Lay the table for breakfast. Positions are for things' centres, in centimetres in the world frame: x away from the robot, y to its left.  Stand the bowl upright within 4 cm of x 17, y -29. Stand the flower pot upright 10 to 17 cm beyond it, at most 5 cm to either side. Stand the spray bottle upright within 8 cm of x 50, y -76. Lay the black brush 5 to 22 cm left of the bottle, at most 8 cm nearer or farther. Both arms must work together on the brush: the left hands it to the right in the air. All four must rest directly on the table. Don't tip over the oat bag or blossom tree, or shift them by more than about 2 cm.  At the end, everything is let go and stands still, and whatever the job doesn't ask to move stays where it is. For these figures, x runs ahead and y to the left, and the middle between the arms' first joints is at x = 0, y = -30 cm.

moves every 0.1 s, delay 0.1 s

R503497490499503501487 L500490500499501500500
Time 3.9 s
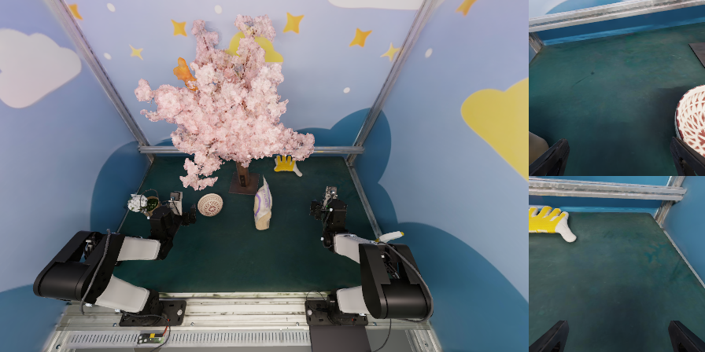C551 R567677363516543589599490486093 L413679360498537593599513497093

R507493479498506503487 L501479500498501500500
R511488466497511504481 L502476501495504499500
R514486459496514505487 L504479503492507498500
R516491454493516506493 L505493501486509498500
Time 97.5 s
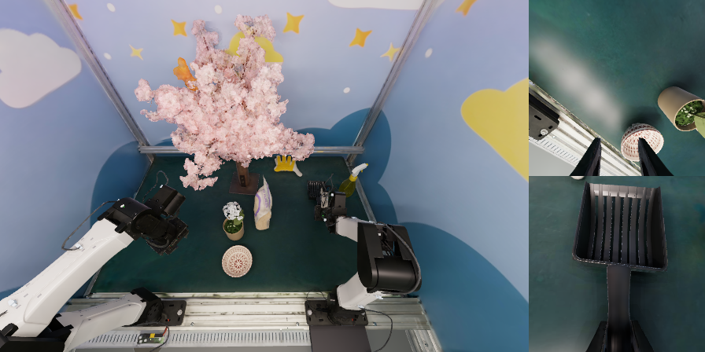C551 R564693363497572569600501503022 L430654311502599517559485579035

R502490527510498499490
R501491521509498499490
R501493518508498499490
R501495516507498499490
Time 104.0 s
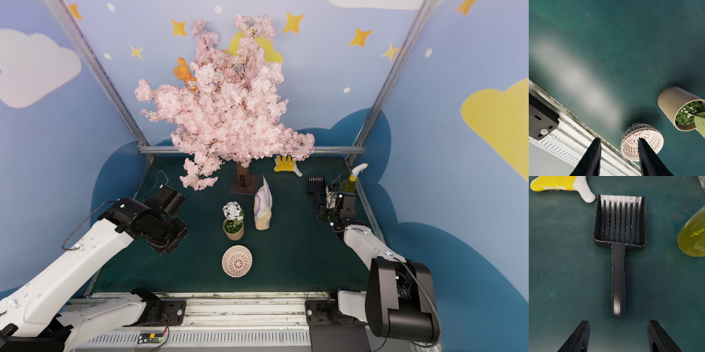C551 R564678356497568573600501504054 L430654311502599517559485579035

R501488506505499499500
R500491506504499499500
R500493506
R500494505
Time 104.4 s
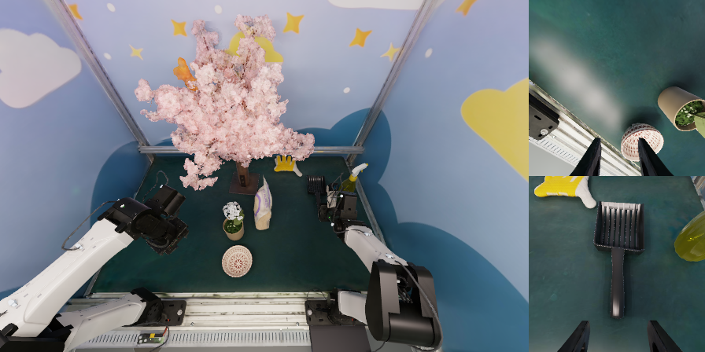C551 R565677356497567574600500504054 L430654311502599517559485579035

done
